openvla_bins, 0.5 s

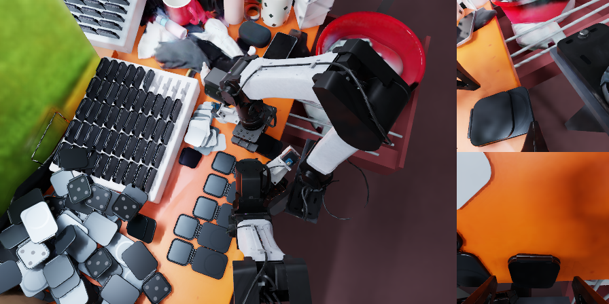R 78 -40 786, 22 41 89, 48 -84 27, 79. L 122 25 778, 45 -51 74, 72 69 4, 0. Camera 770, 0 -29 -96

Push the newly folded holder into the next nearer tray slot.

128 128 128 128 128 127 214 128 128 128 128 128 128 0
